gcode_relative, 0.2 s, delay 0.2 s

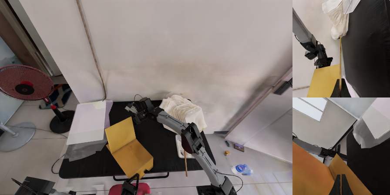R 364 113 186, -38 90 -21, 53 3 -85, 4. L 80 49 160, 85 -48 -24, -21 12 -97, 3. Camera -74 16 894, 69 -5 -73, -6 -100 1

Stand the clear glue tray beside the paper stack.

T1 G91 G1 X-27.6 Y-23.6 Z5.8 A0.0 B0.0 C0.0 S19.1
T2 G91 G1 X0.0 Y0.0 Z0.0 A0.0 B0.0 C0.0 S0.0
